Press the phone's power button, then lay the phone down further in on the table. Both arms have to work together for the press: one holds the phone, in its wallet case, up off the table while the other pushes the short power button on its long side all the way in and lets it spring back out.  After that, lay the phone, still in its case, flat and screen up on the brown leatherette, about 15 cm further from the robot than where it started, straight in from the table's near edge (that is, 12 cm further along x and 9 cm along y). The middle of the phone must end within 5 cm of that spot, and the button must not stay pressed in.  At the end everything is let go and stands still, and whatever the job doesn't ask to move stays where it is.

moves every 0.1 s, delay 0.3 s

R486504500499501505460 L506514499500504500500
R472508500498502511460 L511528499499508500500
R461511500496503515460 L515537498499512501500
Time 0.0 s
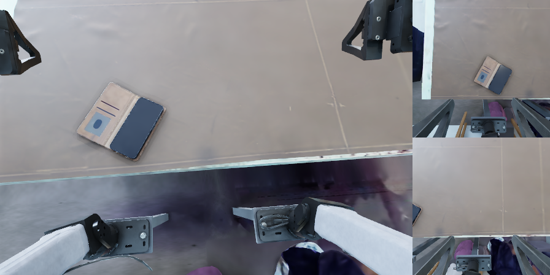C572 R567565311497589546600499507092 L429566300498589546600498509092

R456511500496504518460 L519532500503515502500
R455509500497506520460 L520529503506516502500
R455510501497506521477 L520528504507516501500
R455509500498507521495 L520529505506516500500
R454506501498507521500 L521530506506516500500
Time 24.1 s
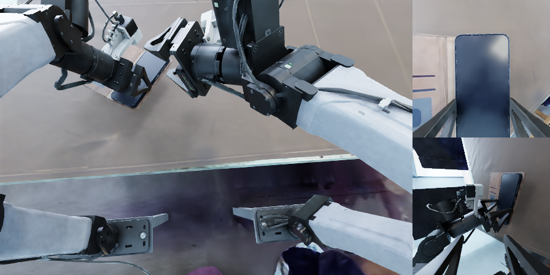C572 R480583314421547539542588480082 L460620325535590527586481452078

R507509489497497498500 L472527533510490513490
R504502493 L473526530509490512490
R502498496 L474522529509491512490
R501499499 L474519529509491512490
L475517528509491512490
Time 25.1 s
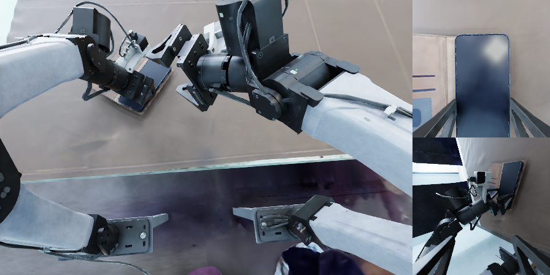C572 R483587311421550534546586478091 L459633328529591530587488452078

L475509524508491511490
L475509523507491511490
L475509523507491511490
L475509523507491511490
L477508521507492511490
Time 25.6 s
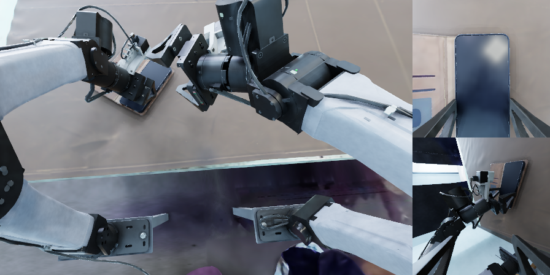C572 R483587311421550534546586478091 L459635329529591530587488452078

L479506517505493510490
L481505512504494509490
L484505510503496508490
L485504508503497508490
L488504505501498506490
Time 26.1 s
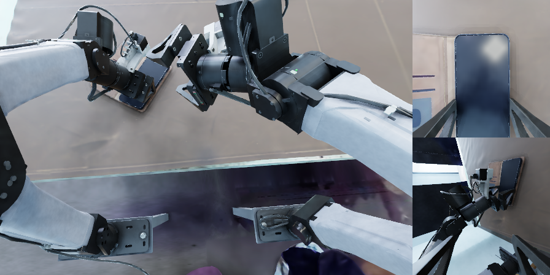C572 R483587311421550534546586478091 L457636332525590535589493456078

L491503501500499504490
L493503498499499503490
L494502498499499503490
L495502497
L496502496
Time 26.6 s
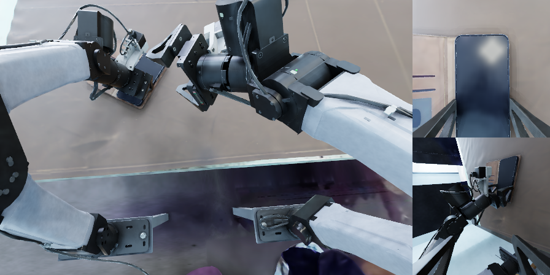C572 R483587311421550534546586478091 L455636335520590539590498457078

L497501496498499501515
L497500496498499501515
L498499496498500501511
L504498495
L505492495
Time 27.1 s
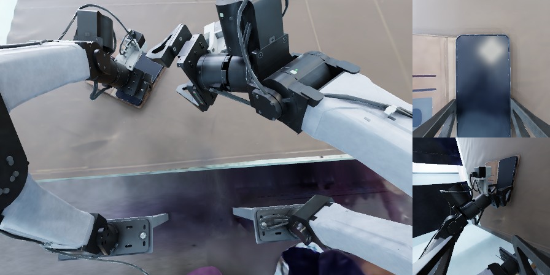C572 R483587311421550534546586478091 L453636336517590539591501459091

L505486495
L504472493
L504459492499502498500
L504447491501502497500
L505437491503503497500
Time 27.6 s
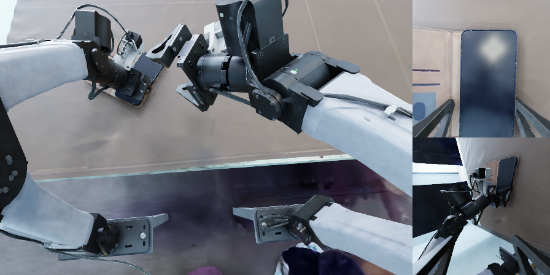C572 R483587311421550534546586478091 L452636335515592537592501460091

L508448494503503496500
L512465494502504496500
L513480492500504496500
L513484492500504496500
L513483495502505496500
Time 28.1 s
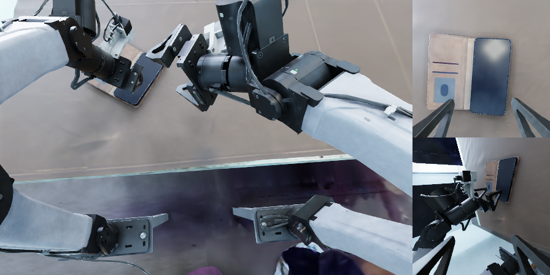C572 R483587311421550534546586478091 L449624334513592538592503462091

L513482497502505496500
L513483498503504496500
L512485500503503496500
L510490501502503496500
L509496501501502497500
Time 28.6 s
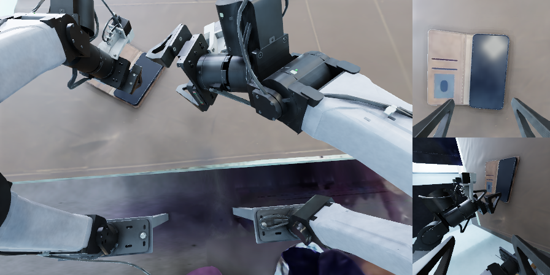C572 R483587311421550534546586478091 L449622332513592536592502461091

L506500501
L503501500
hold
hold
hold
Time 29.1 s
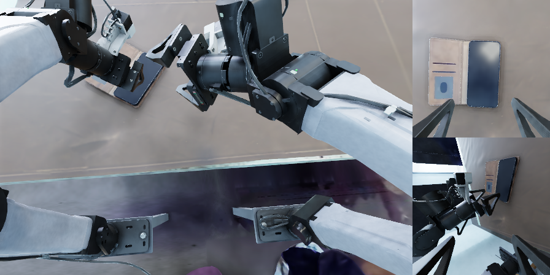C572 R483587311421550534546586478091 L452619332517591537591500459091

hold
hold
hold
hold
hold
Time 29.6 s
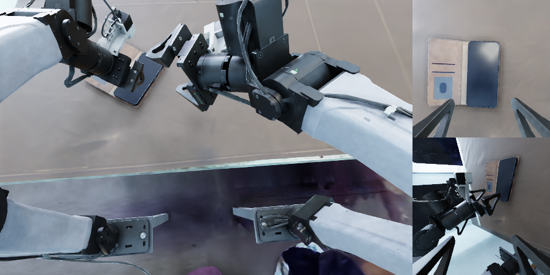C572 R483587311421550534545586478091 L452619332517591537591500459091

hold
hold
hold
hold
hold
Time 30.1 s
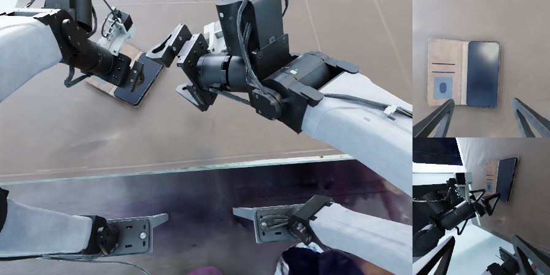C572 R483587311421550534546586478091 L452619332517591537591500459091

done
